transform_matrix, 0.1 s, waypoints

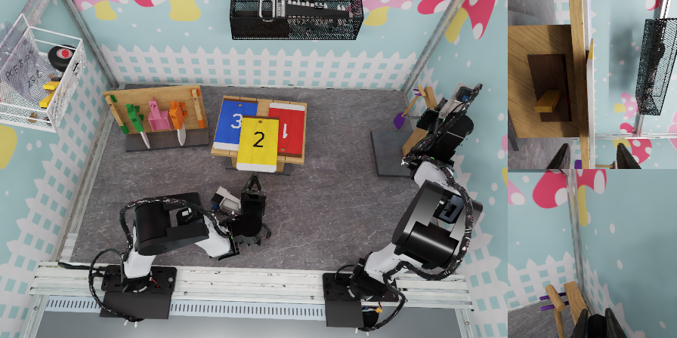R 445 -520 272, 92 -39 -6, -39 -92 0, 14. L 261 -9 138, 100 -4 0, 0 -1 100, 37. Camera -139 -19 922, 48 2 -87, 4 -100 0
right matrix: 0.052 -0.391 0.919 0.445 -0.024 -0.920 -0.391 -0.520 0.998 -0.002 -0.058 0.272; gripper: 0.014
left matrix: 0.043 0.001 0.999 0.261 0.999 -0.008 -0.043 -0.009 0.008 1.000 -0.001 0.138; gripper: 0.037

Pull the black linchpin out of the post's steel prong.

right matrix: 0.060 -0.397 0.916 0.445 -0.030 -0.918 -0.396 -0.521 0.998 -0.004 -0.067 0.268; gripper: 0.011
left matrix: 0.043 0.002 0.999 0.261 0.999 -0.018 -0.043 -0.009 0.017 1.000 -0.003 0.138
